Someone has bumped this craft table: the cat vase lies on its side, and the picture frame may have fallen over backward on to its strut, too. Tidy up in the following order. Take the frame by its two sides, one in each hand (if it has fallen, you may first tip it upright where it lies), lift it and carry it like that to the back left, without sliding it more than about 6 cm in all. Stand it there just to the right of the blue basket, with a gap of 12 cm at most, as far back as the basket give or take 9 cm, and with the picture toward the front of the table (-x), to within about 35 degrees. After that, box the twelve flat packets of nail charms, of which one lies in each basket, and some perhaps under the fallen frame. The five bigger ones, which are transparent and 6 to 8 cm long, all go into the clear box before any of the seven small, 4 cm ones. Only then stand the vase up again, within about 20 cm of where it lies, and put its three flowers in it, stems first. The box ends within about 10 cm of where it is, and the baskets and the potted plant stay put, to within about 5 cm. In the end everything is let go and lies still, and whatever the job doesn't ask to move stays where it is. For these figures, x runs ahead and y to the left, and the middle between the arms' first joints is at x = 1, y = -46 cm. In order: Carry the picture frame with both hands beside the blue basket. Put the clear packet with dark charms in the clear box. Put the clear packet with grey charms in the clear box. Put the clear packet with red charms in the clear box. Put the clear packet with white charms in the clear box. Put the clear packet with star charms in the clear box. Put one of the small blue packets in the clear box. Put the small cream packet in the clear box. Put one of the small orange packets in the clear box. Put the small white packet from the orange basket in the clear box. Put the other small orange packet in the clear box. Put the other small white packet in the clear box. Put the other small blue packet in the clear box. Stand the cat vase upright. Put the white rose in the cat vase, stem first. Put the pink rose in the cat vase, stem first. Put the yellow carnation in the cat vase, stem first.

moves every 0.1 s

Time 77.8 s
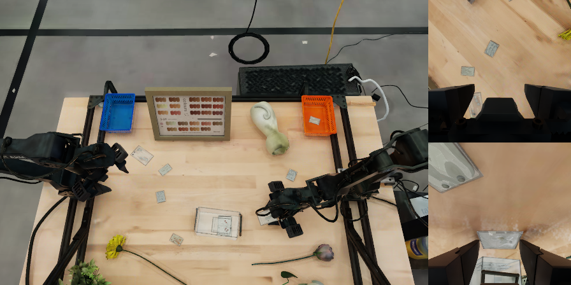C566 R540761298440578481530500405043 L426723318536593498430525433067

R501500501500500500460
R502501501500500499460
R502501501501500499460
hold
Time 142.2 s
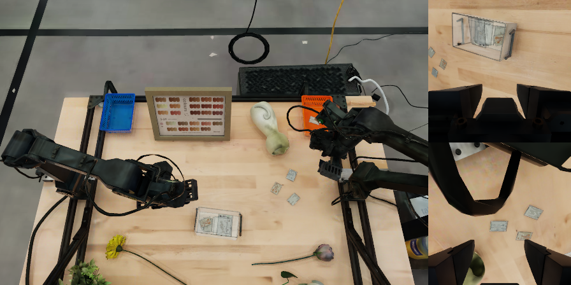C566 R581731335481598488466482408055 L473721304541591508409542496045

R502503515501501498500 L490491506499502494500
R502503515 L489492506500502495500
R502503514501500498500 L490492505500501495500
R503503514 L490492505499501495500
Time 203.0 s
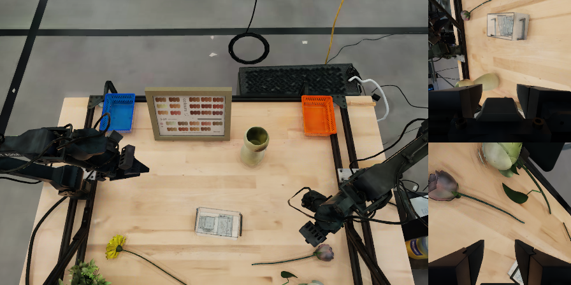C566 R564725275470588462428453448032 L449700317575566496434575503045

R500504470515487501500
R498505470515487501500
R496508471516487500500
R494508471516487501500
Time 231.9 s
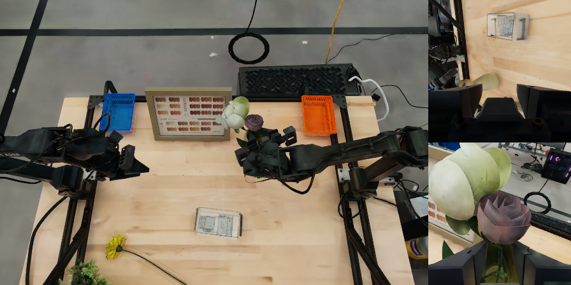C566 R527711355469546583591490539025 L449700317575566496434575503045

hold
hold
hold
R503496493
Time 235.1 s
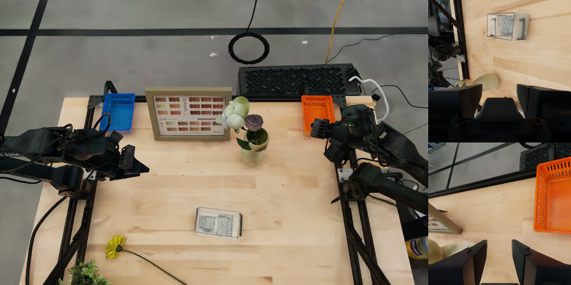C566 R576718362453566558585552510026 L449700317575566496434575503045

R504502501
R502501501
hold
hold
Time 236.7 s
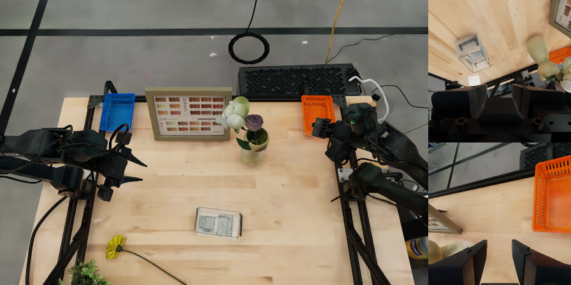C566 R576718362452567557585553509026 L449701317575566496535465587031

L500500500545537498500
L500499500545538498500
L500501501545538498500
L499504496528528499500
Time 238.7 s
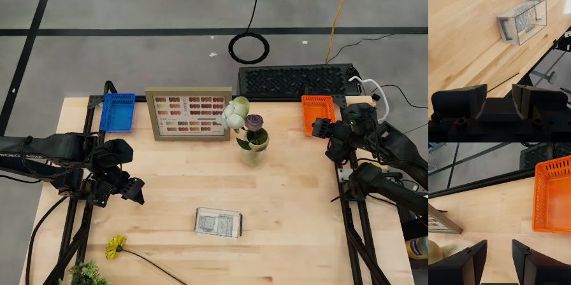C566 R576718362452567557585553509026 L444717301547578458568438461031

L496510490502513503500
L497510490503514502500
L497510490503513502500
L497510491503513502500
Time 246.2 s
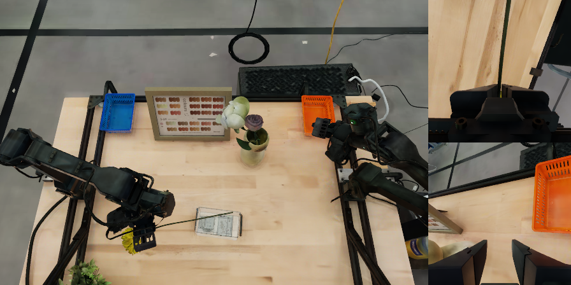C566 R576718362452567557585553509026 L450729279506591458526458413003

L504496502500496498497
hold
hold
hold
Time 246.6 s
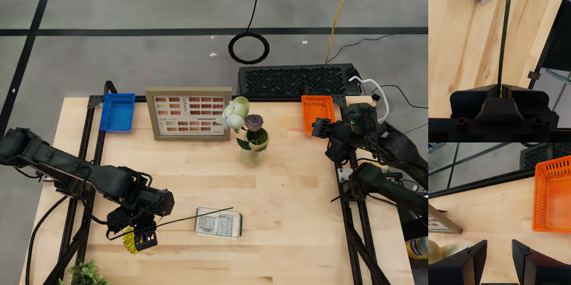C566 R576718362452567557585553509026 L451728280509591459529458414003

hold
L508492505499492498497
L516483509498485495497
L521479511497481494497
L521479511497481494497
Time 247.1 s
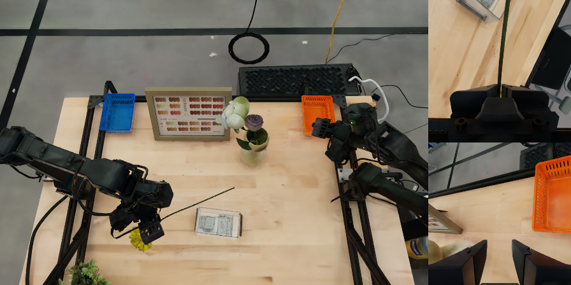C566 R576718362452567557585553509026 L457722283523589460542454422003

L520479511498481494497
L520479511498481493497
L521479511498481493497
L520478511497481493497
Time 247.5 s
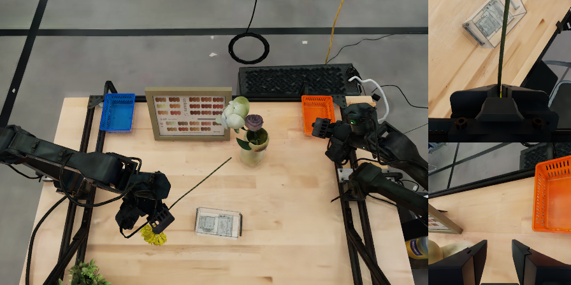C566 R576718362452567557585553509026 L465714288540585466557447437003

L520478511497481494497
L520479511497480494497
L521479511497481493497
L521479512497481493497
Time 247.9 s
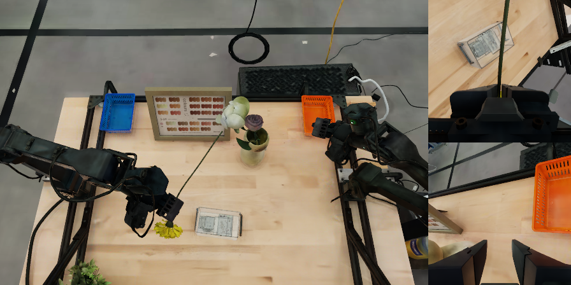C566 R576718362452567557585553509026 L473706292556579476566440455003

L520478511495482493497
L520479512494482493497
L520479511492483493497
L520479511491483492497
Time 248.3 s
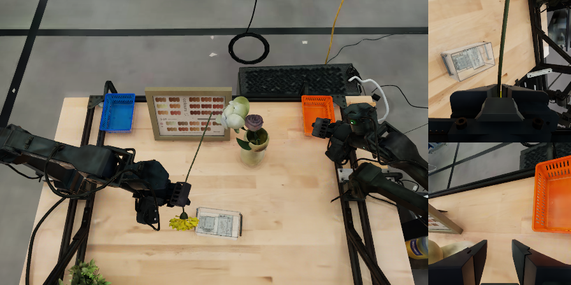C566 R576718362452567557585553509026 L481698296568572485568430478003

L520479511490484491497
L520480511489485491497
L519481510488487491497
L518482510487488491497
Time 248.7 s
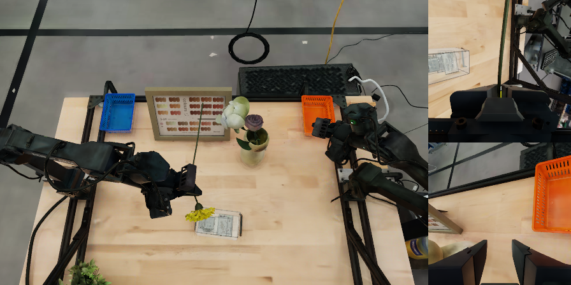C566 R576718362452567557585553509026 L489690300579560490561421503003

L517482510486489490497
L517481510486490490497
L517482508486490490497
L517482509486490490497
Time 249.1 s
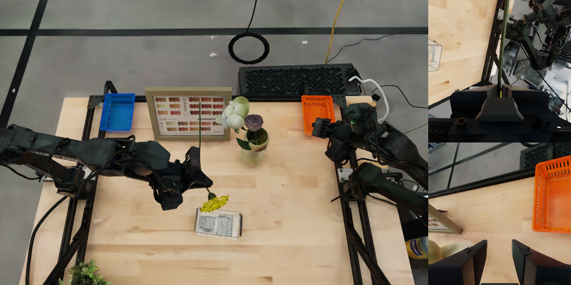C566 R576718362452567557585553509026 L496683304588547492547416527003

L517482509485490489497
L517483510485490489497
L516483509486489490497
L516483509486490490497
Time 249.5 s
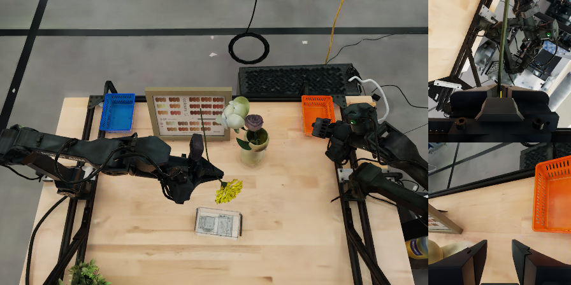C566 R576718362452567557585553509026 L503676308595533498529418549003

L516482510486490490497
L517482510486490490497
L517482509486490490497
L517482509486490490497
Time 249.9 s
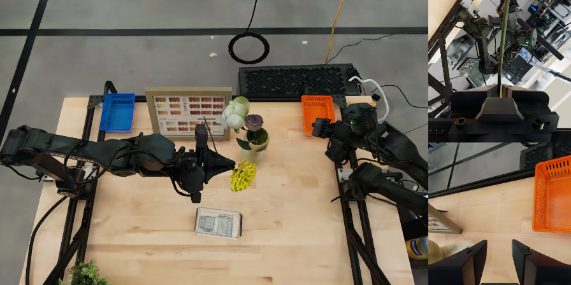C566 R576718362452567557585553509026 L510669312598520507510426567003

L516482509485490489497
L516482510485489489497
L516483510486489490497
L516482510486490490497
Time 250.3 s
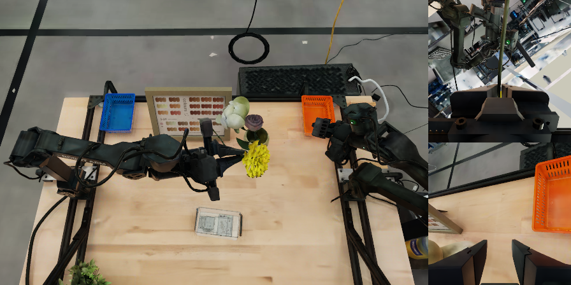C566 R576718362452567557585553509026 L517662316598508519489441580003

L516482510486490490497
L516482510486490489497
L516482509486490489497
L516484510485490490497
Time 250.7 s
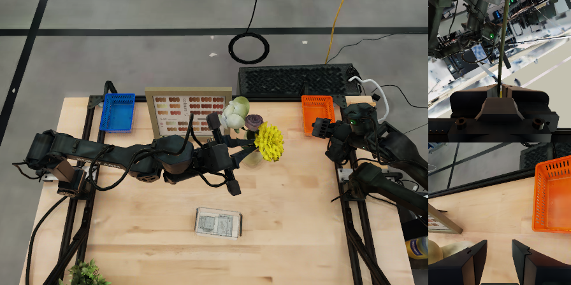C566 R576718362452567557585553509026 L524655319595499533470460587003

L516483510485490490497
L516482509486490490497
L516482510486490489497
L516483511486490489497
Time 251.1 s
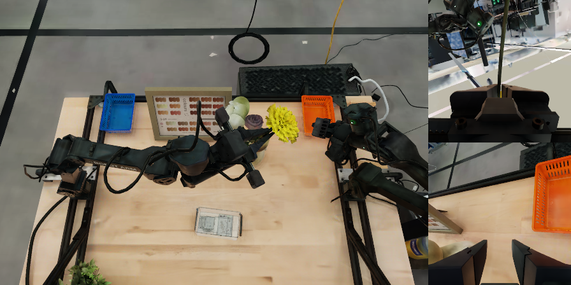C566 R576718362452567557585553509026 L531648323588493547453483587003

L512489512489492492497
L508494512493495496497
L508497512495497497497
L508495513496497496497
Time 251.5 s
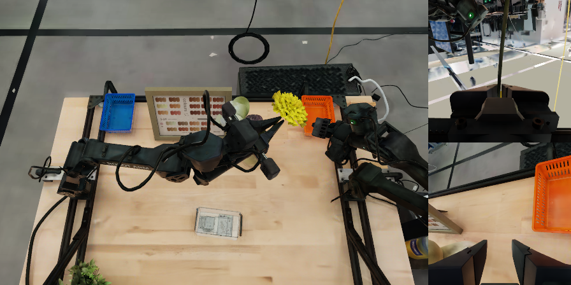C566 R576718362452567557585553509026 L534646328584493554446495584003

L506497510496497497497
L504500509
L503501511
L503502511
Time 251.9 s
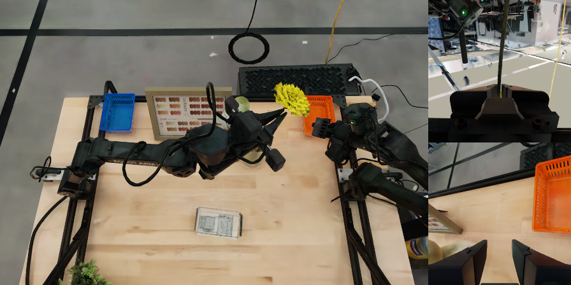C566 R576718362452567557585553509026 L536646333582493556443499582003

L503502510
L503503509
L503501507
L502501508
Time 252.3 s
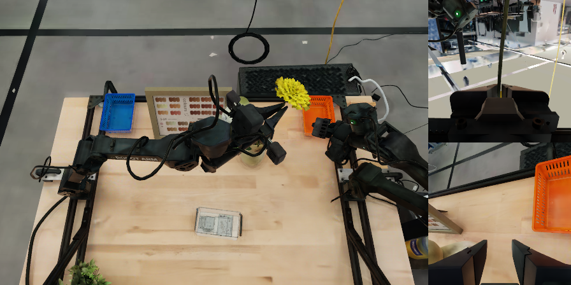C566 R576718362452567557585553509026 L537647337582493556443498582003

L501501505
L502502504
L502502504
L502501505
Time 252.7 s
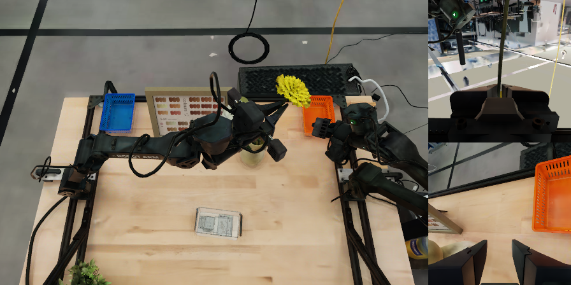C566 R576718362452567557585553509026 L537647338582493556443498582003

L502502505
L501500505
L502502504
L502501503
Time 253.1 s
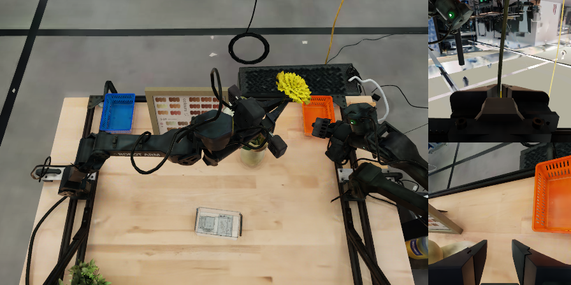C566 R576718362452567557585553509026 L538647340582493556443499582003

L501501505
L501500504
L502501504
L502501505
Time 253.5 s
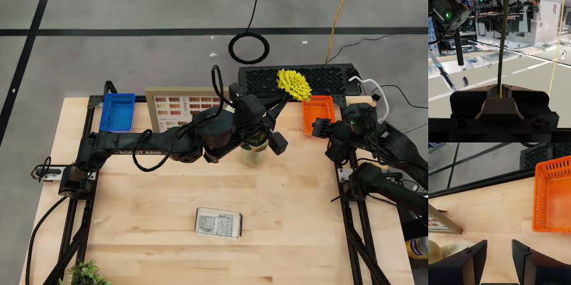C566 R576718362452567557585553509026 L538648342582493556443499582003

L501501504
L501501504
hold
hold
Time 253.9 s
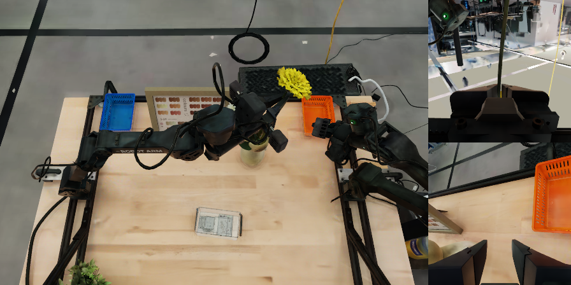C566 R576718362452567557585553509026 L539648344582493556443499582003

hold
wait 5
L500504504500498500497
L499509508501497501497
L499513508501496501497
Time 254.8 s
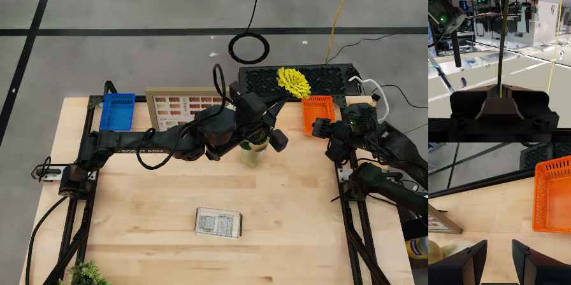C566 R576718362452567557585553509026 L539651345581493558442498581003

L499515507501495501497
L499511505500496500497
L500511504500496500497
L499512504500495500497
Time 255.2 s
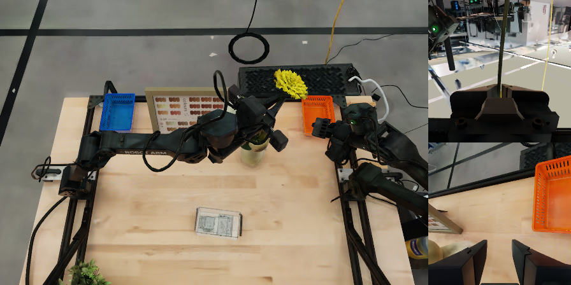C566 R576718362452567557585553509026 L538655347578493563437498578003

L499514503500495500497
L499515502500495500497
L500515502500495499497
L500515502500495500497
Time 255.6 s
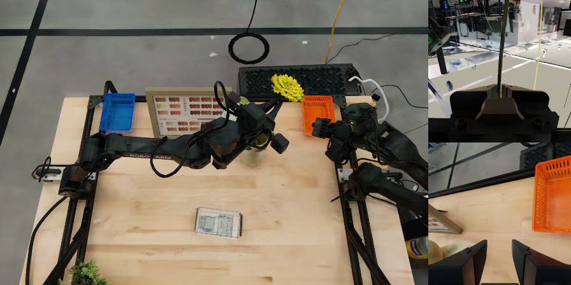C566 R576718362452567557585553509026 L538660348573492568432498573003

L499515503500495500497
L499515503500495500497
L499515503500495499497
L500509501
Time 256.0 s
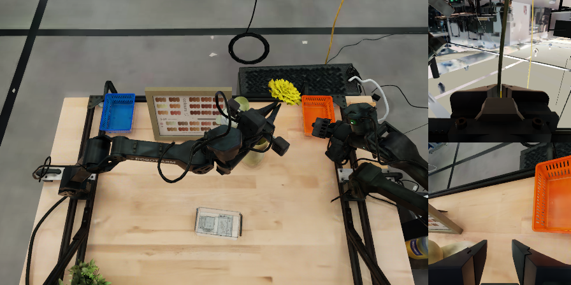C566 R576718362452567557585553509026 L538666349569492572427498569003

L500510502500497500497
L499512503500496500497
L499515502500495500497
L500512502500496500497
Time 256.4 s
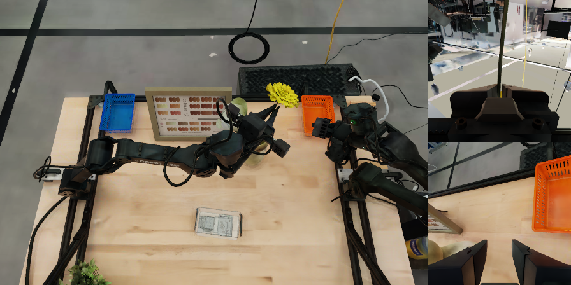C566 R576718362452567557585553509026 L537670350565491576424499565003

L500512502500496500497
L499512503500496500497
L499515503501495500497
L499514502501496500497
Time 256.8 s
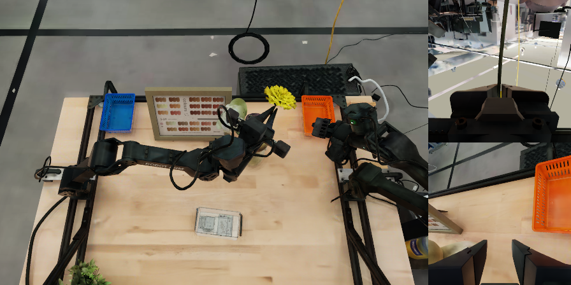C566 R576718362452567557585553509026 L537675351560491580420498560003

L499512502500496500497
L500514502500497501497
L499514503500497500497
L499514502500497500497
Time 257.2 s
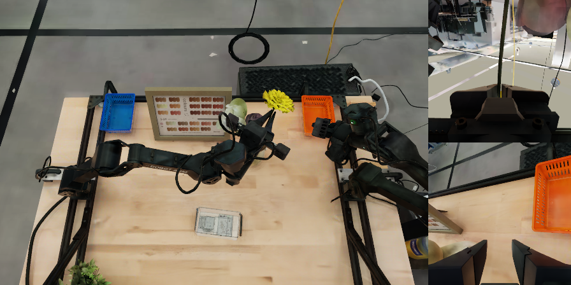C566 R576718362452567557585553509026 L537681352557491582418498557003

L500509501
L500508502
L499508501
L500510501
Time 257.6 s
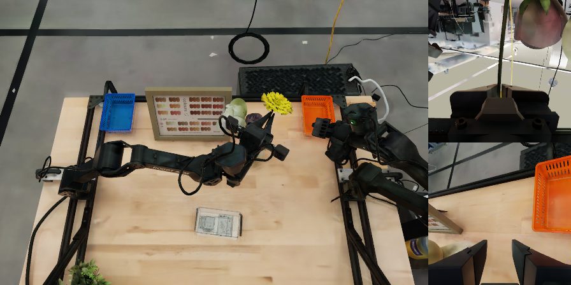C566 R576718362452567557585553509026 L537684352556491583417498556003

L500510501501499501497
L500509500
L500508500
L500506500
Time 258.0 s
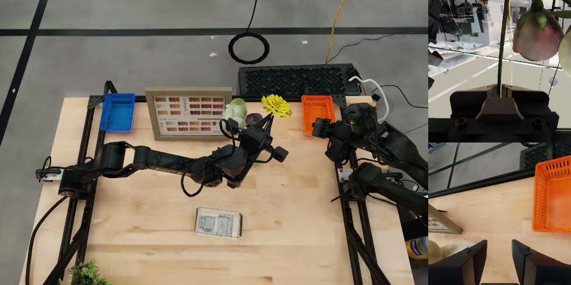C566 R576718362452567557585553509026 L537687353555490583417497555003

L500504500
L499504500
L500505501
L500506501
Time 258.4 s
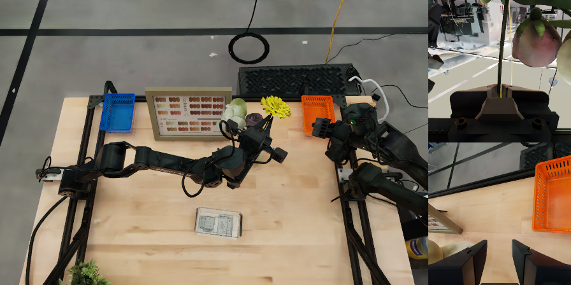C566 R576718362452567557585553509026 L537689353555490583417497555003

L500505500
L500505500
L500505500
L500506500
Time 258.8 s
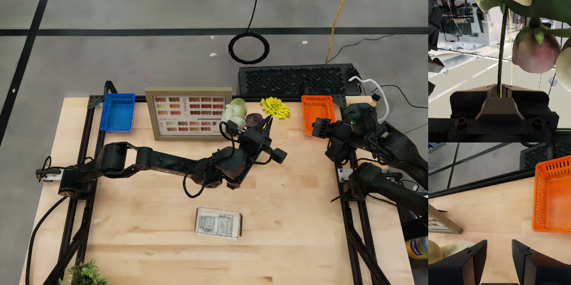C566 R576718362452567557585553509026 L537691353555490583417497555003

L500506501
L500505501
L500505500501500500497
L499505500
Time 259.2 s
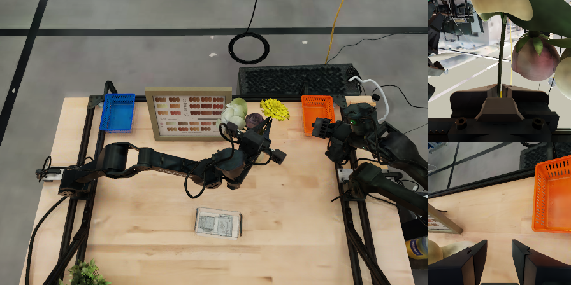C566 R576718362452567557585553509026 L537693353555490583417497555003

L499503500
hold
hold
hold
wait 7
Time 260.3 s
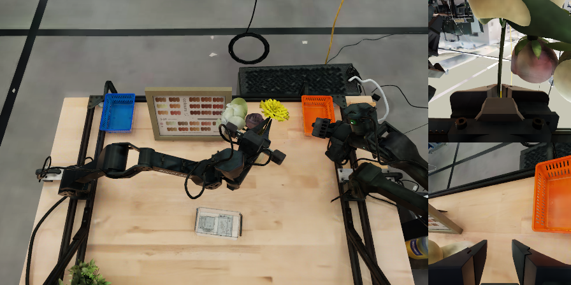C566 R576718362452567557585553509026 L536693353555490583417496555003

L500499500500500500517
L500500500500500500517
L501500500500500500513
hold
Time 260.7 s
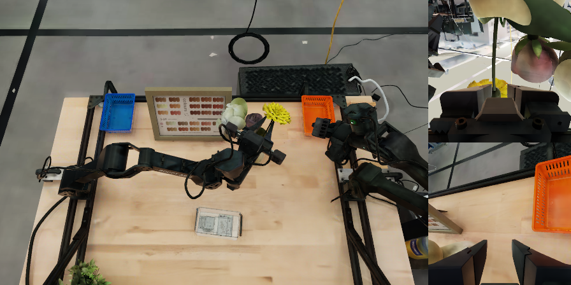C566 R576718362452567557585553509026 L537693353555489583417497555018

hold
hold
hold
L497500495
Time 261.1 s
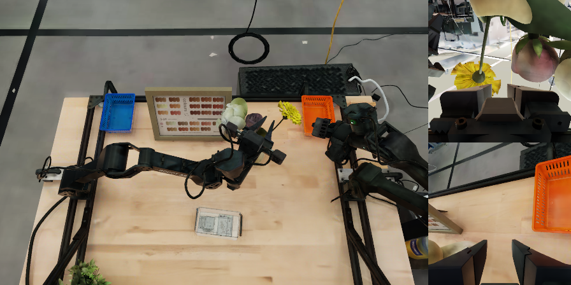C566 R576718362452567557585553509026 L536693353555490583417497555018

L493499490
L492498488
L493498488
L493498488
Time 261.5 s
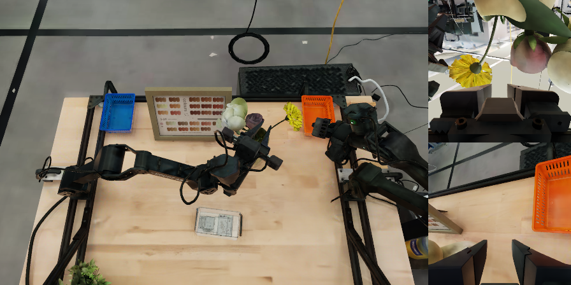C566 R576718362452567557585553509026 L534693349555490583417497555018

L492498488
L491498487
L494498492
L495497491
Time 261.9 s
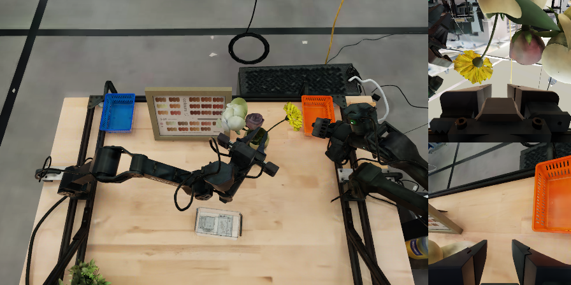C566 R576718362452567557585553509026 L531692344555489583417497555018

L493496490
L492495488
L492496487
L495498492
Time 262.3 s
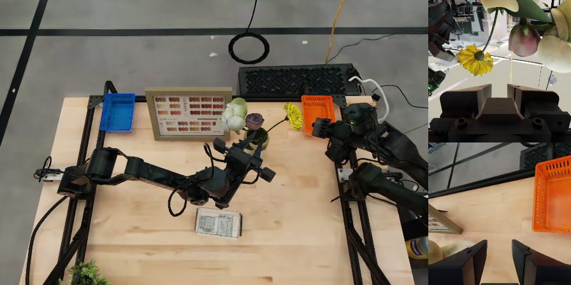C566 R576718362452567557585553509026 L528690340555489583417497555018

L494496492
L493494490
L492492488
L493493489
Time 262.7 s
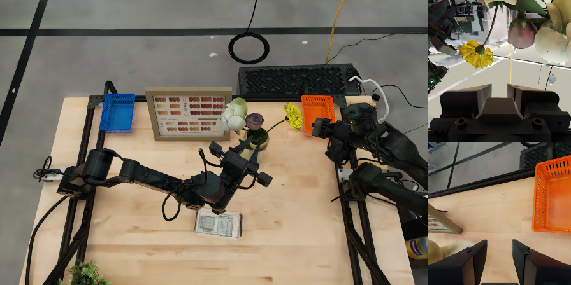C566 R576718362452567557585553509026 L525688336555489583417497555018

L495495493
L496496493
L495495492
L495495492
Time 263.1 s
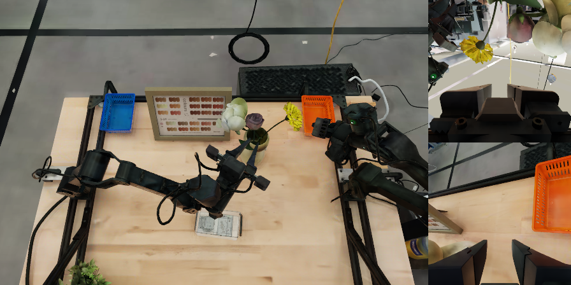C566 R576718362452567557585553509026 L523686333555489583417497555018

L495495492
L496495493
L496497494
L496496495
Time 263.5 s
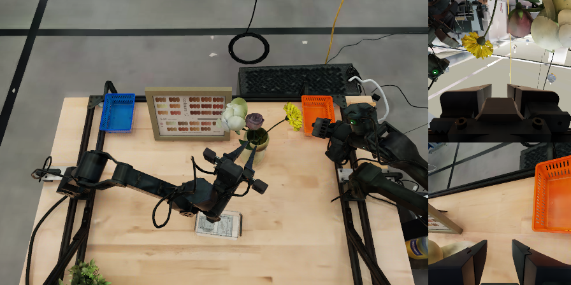C566 R576718362452567557585553509026 L522685330555489583416497555018

L498497497
L498497497
L498497497
L497497496
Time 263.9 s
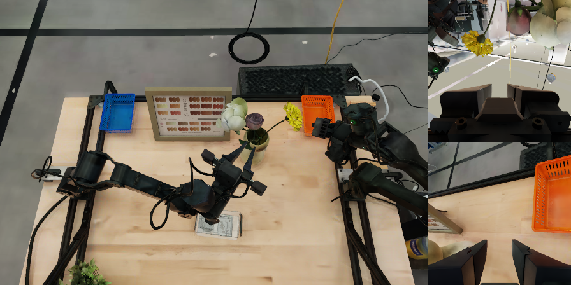C566 R576718362452567557585553509026 L521684329555489583416497555018

L497497495
L498497496
L498497496
L497497496
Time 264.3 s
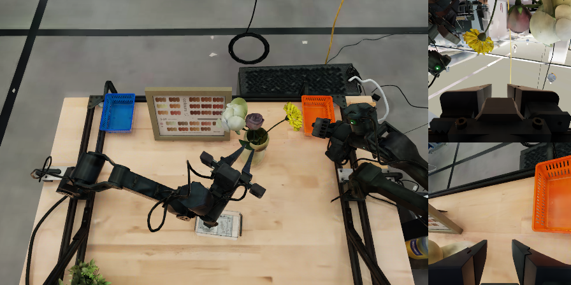C566 R576718362452567557585553509026 L520683328555489583417496555018

L497497496
L497496496
L498497497
L498497496
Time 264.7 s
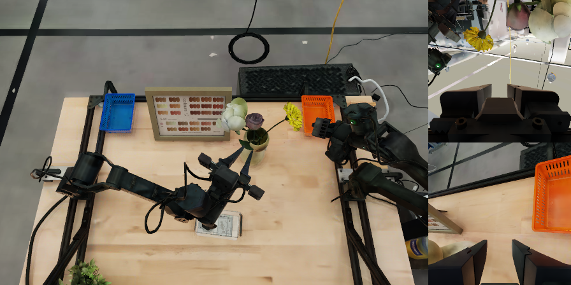C566 R576718362452567557585553509026 L519682326555489583417497555018

L499498497
L499498499
hold
hold
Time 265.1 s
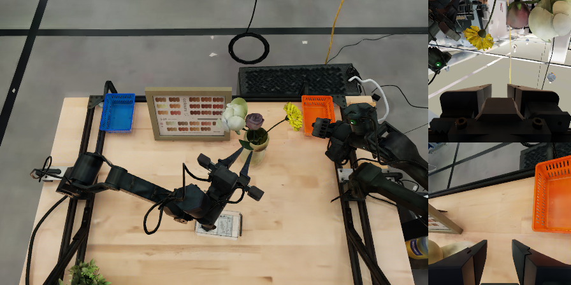C566 R576718362452567557585553509026 L519681326555489583417497555018

hold
hold
hold
hold
